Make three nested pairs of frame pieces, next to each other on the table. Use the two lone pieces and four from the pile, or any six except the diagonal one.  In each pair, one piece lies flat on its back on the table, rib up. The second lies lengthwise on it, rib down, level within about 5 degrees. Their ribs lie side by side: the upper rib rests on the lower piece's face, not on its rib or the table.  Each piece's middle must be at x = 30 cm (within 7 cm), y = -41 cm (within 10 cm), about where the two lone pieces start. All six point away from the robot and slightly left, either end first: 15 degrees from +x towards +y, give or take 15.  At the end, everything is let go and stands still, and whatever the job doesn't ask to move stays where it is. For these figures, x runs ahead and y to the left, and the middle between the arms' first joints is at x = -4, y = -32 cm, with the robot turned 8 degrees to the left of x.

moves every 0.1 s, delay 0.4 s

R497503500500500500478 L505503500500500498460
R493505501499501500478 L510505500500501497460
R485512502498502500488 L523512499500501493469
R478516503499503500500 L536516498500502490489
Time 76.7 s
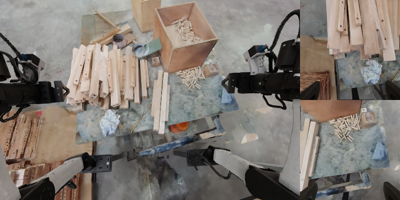C569 R585608311496587549600501506094 L416610300499589546600497507094

R482515503500504499500 L534512497501501490494
R484512503501506499500 L536509498503500488500
R483509504503507499500 L537510499503499487500
R479511504503507499500 L544515499503500485500
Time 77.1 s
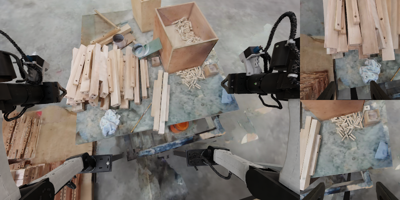C569 R581612311494589545600502509073 L420615300503590543600494505046

R486507503503507499500 L533508499503500488500
R487507504503508499500 L532508500503499487500
R486509505503508499500 L535508502503499486500
R479515504502507499500 L543514500502500485500
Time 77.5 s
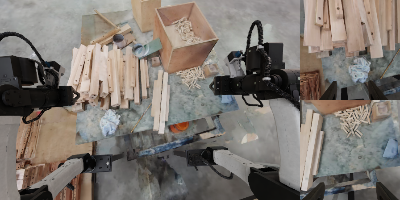C569 R573619311495591542600502508073 L432621299513590542599484503045

R486510504502506499500 L534508500502500487500
R486511505502507499500 L532508501503499487500
R485514507501508499500 L535508502504499486500
R479521507499507499500 L541514500503500484500
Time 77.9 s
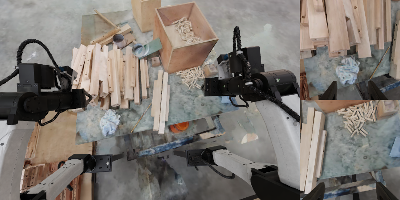C569 R566623311497591541600501505073 L442627299522588541597475502045

R485517507499506499500 L533507501503501487500
R486516507500507499500 L532506503503500486500
R484517506501507499500 L535507504504500485500
R479521505500507498500 L543514501503501484500
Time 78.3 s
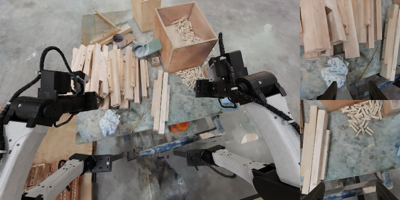C569 R560628312498592540600501503073 L452633299531586540594465501045

R485517505500506498500 L533507502502501487500
R486517507500507499500 L533504505503500486500
R485518507500507499500 L535506507504500485500
R480523506500506498500 L541516504502501484500
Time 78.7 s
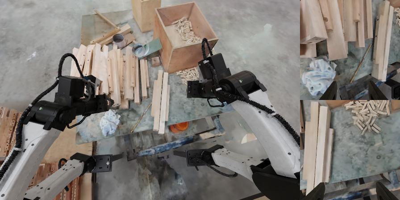C569 R553633312499593538600501500073 L462640298540583539590456501045

R485519504500505498500 L533510502502501486500
R486519504500506498500 L533509506502501485500
R486519505500506498500 L535511508502501485500
R482524505499506498500 L542519506501502484500
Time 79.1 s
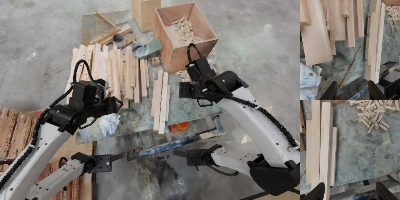C569 R547639314500593536600501497073 L471645298549578539585447500045

R488520504500505498500 L533513504501502487500
R492517503500505498500 L532511507502501485500
R493515503501505498500 L534510509504501484500
R491518503500505498500 L539519507503502483500
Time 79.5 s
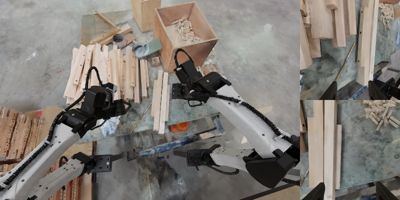C569 R541645314501594533600501495073 L480652299557573538579438499045

R494516502500504497500 L531512505502502486500
R498512501500503497500 L529506508503502486500
R501507501501503497500 L529502511505502485500
R502506501501502497500 L529508507504503487500
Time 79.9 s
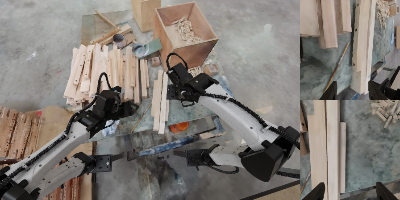C569 R537650315502595532600501492073 L488661299564567537572431500045

R502507500501502497500 L525510504502503488500
R502507500500502497500 L520501504503502490500
R503506499500502497500 L518497505504502490500
R503505500500502497500 L516498503503502492500
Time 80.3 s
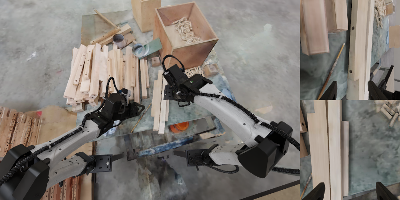C569 R535652315502595532600501490073 L495667301570561537566425500045

R503504500500502497500 L514502501502502493500
R503504499500501497500 L512503500501502495500
R503504499500501497500 L511502499501503495500
R503504499500501497500 L511502500501503495500
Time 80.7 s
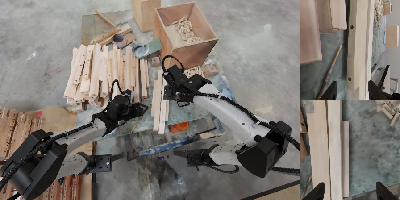C569 R535653315502595532599501490073 L500669303574556538561421498045

R503504499500501497500 L509501499501502496500
R503504499500501497500 L509499499501502496500
R503504499500501497500 L509498499501502497500
R503503499 L507499499501502497500
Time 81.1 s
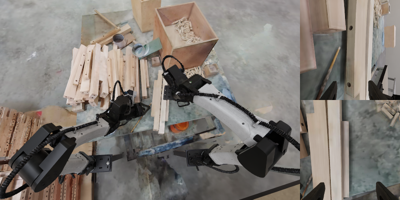C569 R535653315502595532599501490073 L502671304575554537559419498045

R502502500 L506499498501502498500
L505497499501502498500
L505497499501502498500
L504497499
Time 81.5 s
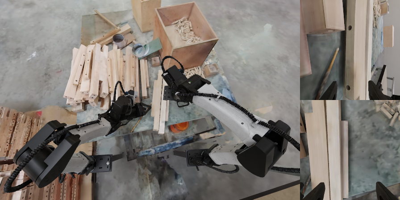C569 R535653315503595532599500490073 L503672304576553537558418498045

L504497499
L504497499501502498500
L504497499501502498500
L504497499501502498500
L505497499
L504497499
L504498499
L504498498
L504498498
L504499498
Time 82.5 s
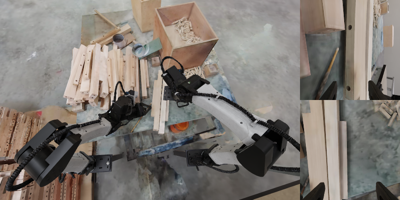C569 R536654315505595532599499489073 L503672304577552537557418497045

L504499498
L504499498
L503499498
L503499498
L503499498
L502499499
L502499499
L502499499
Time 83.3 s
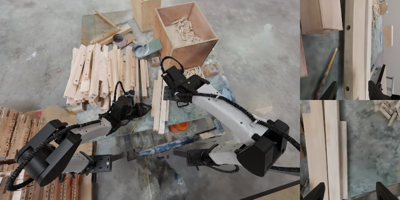C569 R536654315505595532599499489073 L504672304577552537557418497045

L502499499
L502500499
L504501500
L505502500
L509504502
L513504505502501499500
L516505508
L519502513503500498500
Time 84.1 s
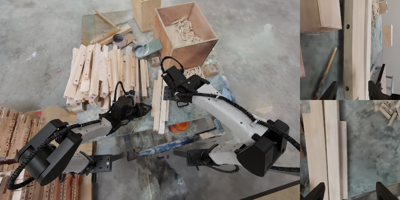C569 R536654315505595532599499489073 L504673304577552536557418496045

L520498516504499498500
L519497517504499498500
L515497516504498498500
L512498515504497499500
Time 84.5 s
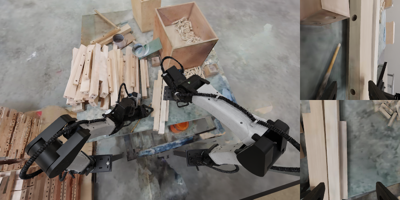C569 R536654315505595532599499489073 L507677302578553533557418496045

L508495512503497499483
L507493512503497500483
L504493510502496501486
L502495508501496502493
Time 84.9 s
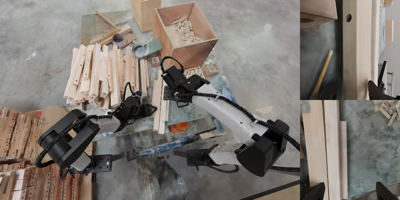C569 R536654315505595532599499489073 L512679304579552532556417495045

L503493508502497502491
L502492507502497503493
L502490506502497503473
L501489505502497503474
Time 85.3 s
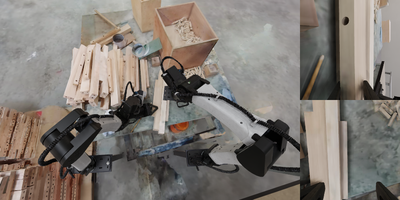C569 R536654315505595532599499489073 L514677306581549533554416494029

L500483504502497504476
L499475503502497503477
L498462501502498503477
L498450501503498502490
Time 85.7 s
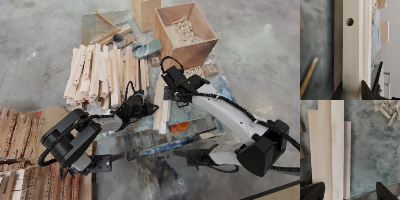C569 R536654315505595532599499489073 L515676306581549533553416494024

R499501501 L496444503505498503490
R498502501 L495440506507498504490
R494509505 L491442510510498507490
R489515508 L487444513513499509490
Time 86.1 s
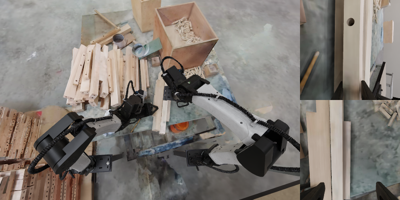C569 R536654315505595532599499489073 L514673303578555531558419498024

R483524514502500502500 L482450513514500512490
R479529519503500503500 L478454513514500513490
R479533522504500504500 L475458512514501514490
R481535523504500504500 L472458513514500515490
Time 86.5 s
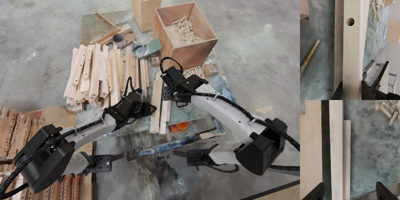C569 R535656315506595530599497489073 L510665301572563529566425501024

R485533521504500504500 L470458515514500515490
R487530521505500504500 L469458515515500515490
R490523518505500504460 L470459514515500514490
R493519517504500504460 L470461513514500514490
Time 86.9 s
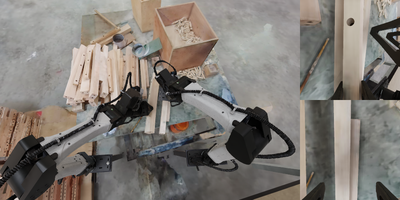C569 R530667319506595529599497490073 L504661300561574528577436498024

R496513514503500504460 L475463513514500511490
R497509512503500503467 L479464514513500509490
R497506509503499503473 L485466514513500505490
R497505509503499503473 L491466515513500502490
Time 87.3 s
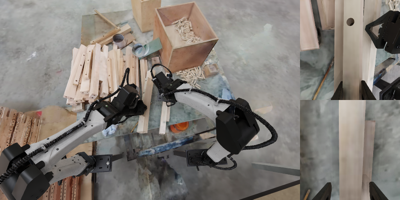C569 R528677323505595531599498490034 L496658300549582529587450495024

R497505509502499503473 L494466515513499499490
R497505508502499503490 L495466516513498498490
R497500507502499503490 L496466516512498498490
R497495506502499503490 L497466516512498498490
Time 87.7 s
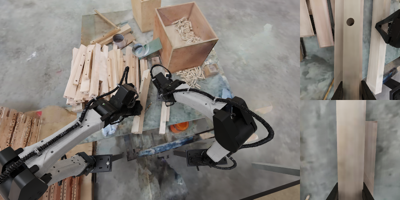C569 R528677323505595531599498490028 L492658299542586529591458493024

R498483504502499504490 L498466516512498498490
R498472502502498505490 L500466516512498499490
R502459501502497510490 L508467515513496502490
R504446501502495516490 L517468513513494506490
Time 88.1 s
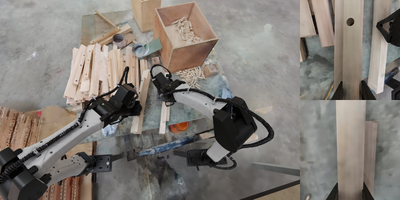C569 R528677323505595531599498490028 L491658299541586529591459493024

R510437501503493522490 L531472512512491511490
R514437501504492526490 L539479511511489515490
R510452499503491522490 L526484513510488513490
R510460495502489522490 L520487512510485515490
R509463493501487524490 L518487512510483517490
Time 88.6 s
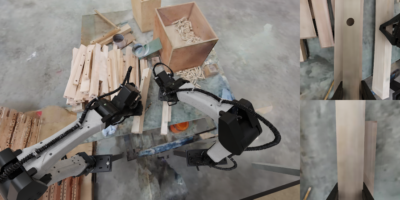C569 R530670323498596529599505490028 L496654299536587533593465492024

R506464493502488523490 L516485515511484516490
R509457495504489525490 L519489511511485517490
R508453495506487527490 L516493507510485520490
R504458494506487525490 L509492510510486518490
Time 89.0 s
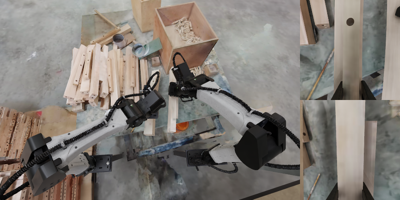C569 R538661322481594528597522493028 L509656298521591535598479497024

R507457493506487525490 L503498509510488517490
R504458492506486525490 L493499508510489516490
R503457491506486526490 L492498510510490515490
R498459495508489521490 L489493512511492512490
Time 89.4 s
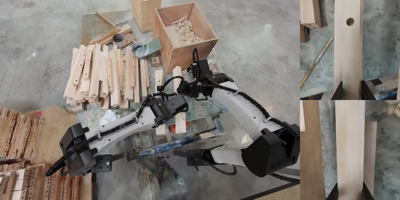C569 R546654322465590526592538495028 L523660298506592538600492503024

R494457497510490520490 L488490512511494510490
R493456500511490519490 L486488511510495509490
R494454501511491519490 L487488513511496508490
R497455503511493518490 L488489513510496507490
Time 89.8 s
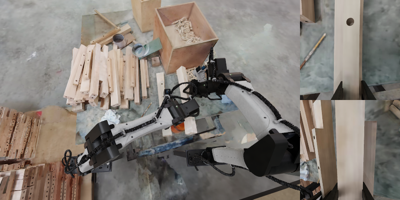C569 R553652320451585520586551497028 L527666297496593538600500510024

R496457503511493517490 L488489512510497507490
R493461502510493516490 L489488512510497507490
R494462502509493516490 L489489512510498507490
R495463503509494516490 L489489512510498507490
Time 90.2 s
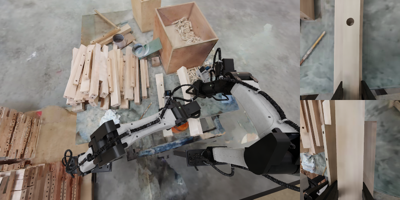C569 R555649319443580519582558500028 L526668297493592538599502512024

R495465504509495516490 L489488513511498507490
R493469504508495514490 L488487513511498506490
R490471504507496513490 L488486513510498507490
R489471505507496512490 L487487512510498507490
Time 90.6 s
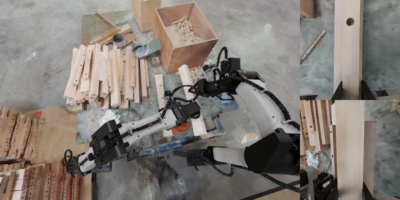C569 R556646318439577519578562504028 L526669297492593537599503512024

R490471505508497512490 L487487512510498507490
R490472506508497511490 L488486512510498507490
R491472506508497511490 L487486512510498507490
R491472506508497511490 L487486512510498507490
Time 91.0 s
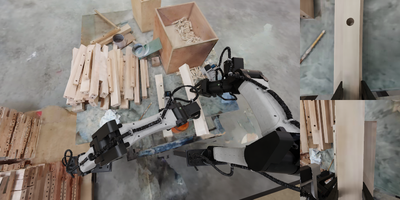C569 R557645318437575518577564505028 L526669297492592537599503512024

R491472506508497511490 L488486513510498506490
R491472506507498511490 L488486512510498507490
R491472506507498511490 L487486512510498507490
R491472506507498511490 L487486512510498507490
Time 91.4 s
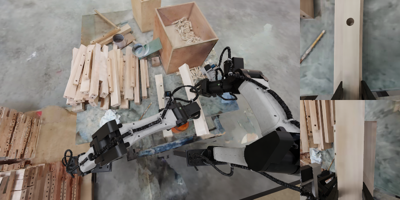C569 R557645318436575518577564506028 L526669297492592537599503512024

R491472506507498511490 L488486513510498507490
R491472506507498511490 L488486513510498507490
R491472506507498511490 L488486512510498506490
R491475505507498511490 L488485513510498506490
R491482502505498509490 L488485513510498506490
R492487499503498508490 L487485512510498507490
R493489499503498507490 L487485512510498507490
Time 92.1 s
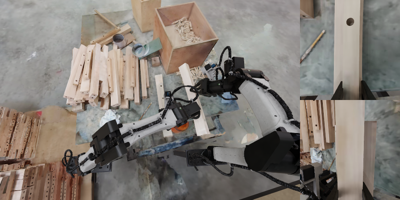C569 R557642319435574519576565507028 L526669297492592537599504512024

R493489499503498506490 L487485512510498506490
R494490499503498506490 L488485513510498506490
R494490499503499506490 L488485512510498506490
R494490499503499506490 L487485512510498507490
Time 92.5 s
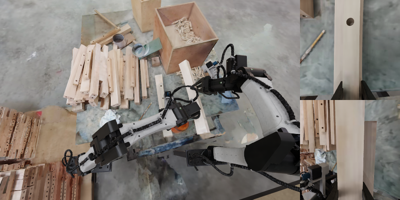C569 R556641320433571520574567509028 L526669297492592537599504512024

R494490499502499505490 L487485512510498507490
R494490499502499505490 L487485512510498506490
R494490499502499505490 L488485513510498506490
R494490499502499505490 L486487512510498507490
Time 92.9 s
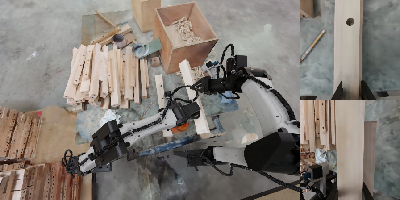C569 R556640320432571520573567509028 L526669297492592537599504512024

R494490499502499505490 L484488512510498508490
R494491499502499505490 L480493511510497510490
R496492500502499504490 L477498511510497511490
R497493500502499503490 L474504510510497512490
R498495500 L474508510510497513490
R499496500 L479507511510498511490
R499497500 L483505512511498509490
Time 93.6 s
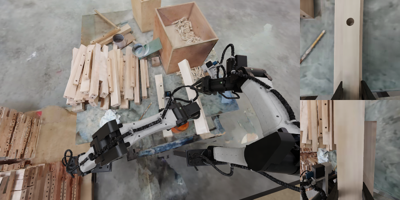C569 R555639320430569520571570510028 L526670297491592538599504513024

R499497500 L484503511509498508517
R500497500 L485502510508498508517
R500497500 L485497509507498508515
R500497500 L483495507506498509500
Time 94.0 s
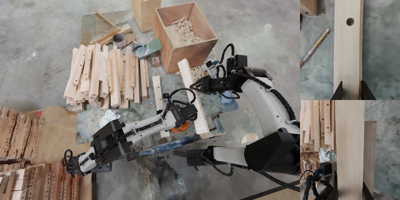C569 R555639320429568520570570511028 L523674297488591539599508513024

R499497500 L482485505505499509500
R500497500 L482476505505499509500
R500497500 L484461503505499505540
R500497500 L486447503505499501540
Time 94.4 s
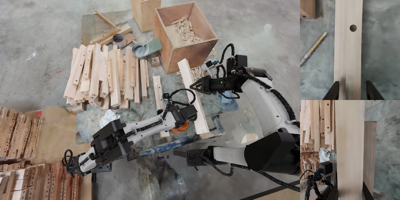C569 R555639320429568520570570511028 L524675298488590542599506514039

R500497500 L489438500506498495536
R500497500 L493429497507498488516
R500498500 L499428493508498482509
L504434488507499480500
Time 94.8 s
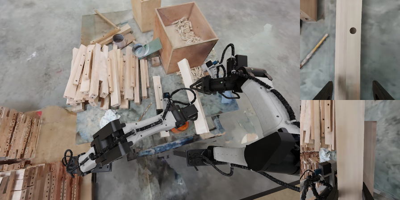C569 R555639320429567520570571511028 L524672298489590543599506514078

L510446485506499479500
L515454485505499478500
L518457485505498477500
L521456486505497476500
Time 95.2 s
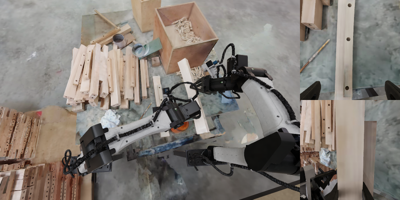C569 R555638320429567520570571511028 L527653297504587549598487514093

L525455489505497474500
L528456491506497473500
L527466497505497475500
L525473502505497478500
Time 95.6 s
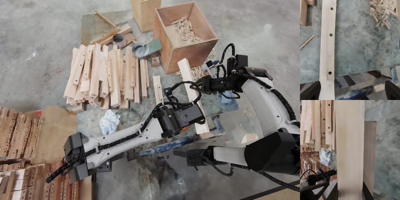C569 R555638320429567520570571511028 L535642292524582552593465512093

L521478505504497481500
L512481505504498486500
L508486506503498490500
L506490506502498493500
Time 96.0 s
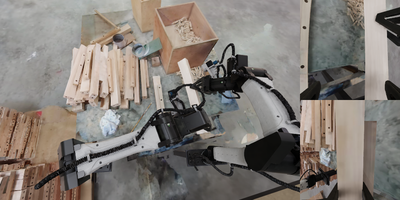C569 R555638320429567520570571511028 L545636290542572555582444511093

L505491507502498494500
L504496508502498495500
L504499508502498496500
L502503506
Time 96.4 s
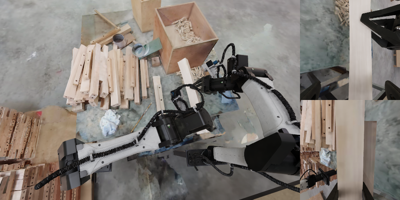C569 R555638320429567521570571512028 L550633291550565557575434510093

L501506507
L500510508
L499511507
L498510507500498503500
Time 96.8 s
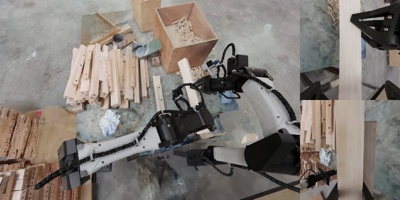C569 R555638320429567521570571512028 L553631292554561557570429509093

L496508506500498502500
L496506506501498502500
L495505507501498502500
L495506507501497503500
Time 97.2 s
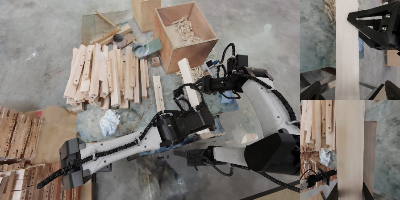C569 R555638320429567521570571512028 L554632292555561557570429508093

L494506506500497503500
L494506506500497503500
L494506506500497503500
L494506506500497503500
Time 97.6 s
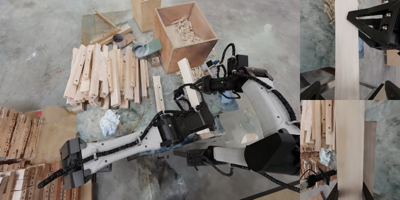C569 R555638320429567521570571512028 L554632292556560557569428508093

L494506507500497503500
L494505506501498503500
L494504506501498503500
L494503505501498502500
L494503505501498502500
L494503505501498502500
L494503504501498502500
